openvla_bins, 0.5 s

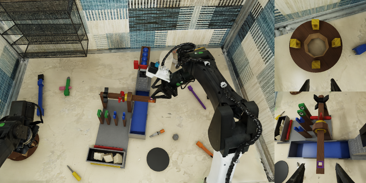R 71 -2 763, -73 41 55, 11 -73 68, 53. L -429 181 715, -44 30 84, 27 -86 44, 36. Camera 827, -1 -49 -87

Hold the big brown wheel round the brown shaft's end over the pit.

128 128 128 128 128 128 146 128 128 128 127 128 128 99
